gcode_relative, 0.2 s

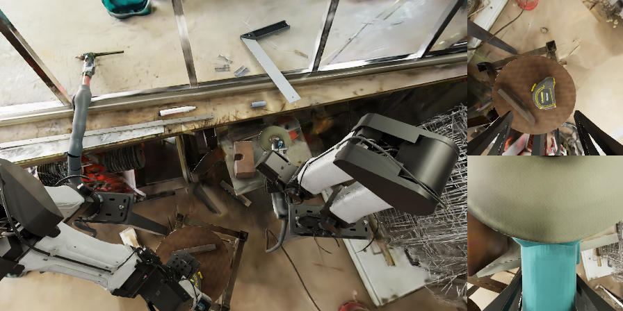R 141 -198 49, 39 5 -92, 17 -99 2, 58. L -176 56 67, -14 -26 -96, -88 48 0, 91. Camera -101 -67 823, 37 2 -93, 6 -100 0

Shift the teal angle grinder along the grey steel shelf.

T1 G91 G1 X0.4 Y-0.2 Z-0.6 A-0.2 B0.0 C0.1 S16.9
T2 G91 G1 X0.0 Y0.0 Z0.0 A0.0 B0.0 C0.0 S91.8
